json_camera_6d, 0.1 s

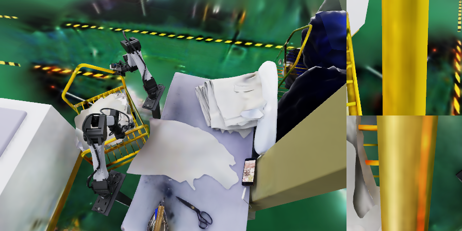R -363 146 1365, 11 47 88, 47 75 -46, 24. L -489 -352 1571, -93 20 32, -16 -97 16, 23. Camera 1143, 1 -51 -86
{"right": {"position": [-0.363, 0.146, 1.365], "rotation": [0.873, -0.466, 0.141, 0.475, 0.750, -0.461], "gripper": 0.024}, "left": {"position": [-0.489, -0.352, 1.571], "rotation": [-0.344, -0.097, -0.934, -0.159, -0.974, 0.160], "gripper": 0.023}}

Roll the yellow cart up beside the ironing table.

{"right": {"position": [-0.343, 0.153, 1.356], "rotation": [0.850, -0.518, 0.093, 0.486, 0.706, -0.515], "gripper": 0.020}, "left": {"position": [-0.486, -0.337, 1.563], "rotation": [-0.339, -0.067, -0.938, -0.195, -0.971, 0.140], "gripper": 0.019}}
